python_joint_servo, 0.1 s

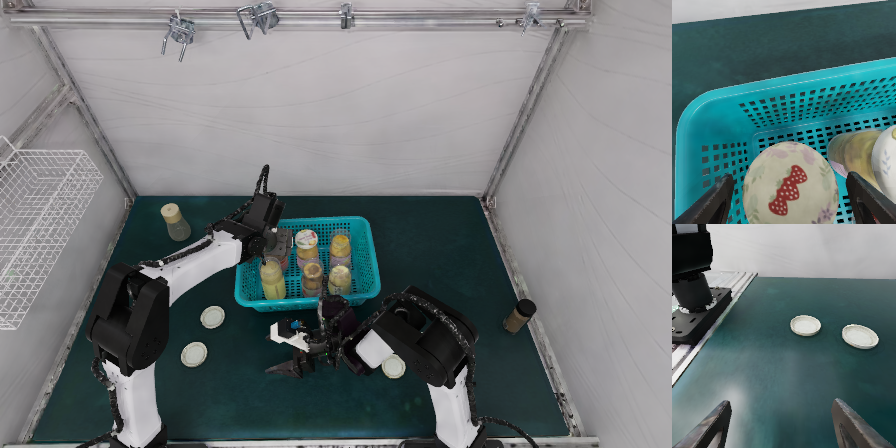R joints 45 113 37 53 -49 -17, 200 80 74, -10 96 -27, 99 10 -2, 71. L joints -28 113 87 -27 -15 -17, 474 97 131, 64 -5 -77, -10 -100 -2, 77. Camera -127 -50 895, 65 -2 -76, -1 -100 1
right.servo_j([0.784, 1.975, 0.637, 0.928, -0.849, -0.302])
right.gripper.move(0.071)
left.servo_j([-0.491, 1.973, 1.517, -0.464, -0.262, -0.290])
left.gripper.move(0.077)

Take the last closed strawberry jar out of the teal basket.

right.gripper.move(0.084)
left.gripper.move(0.038)
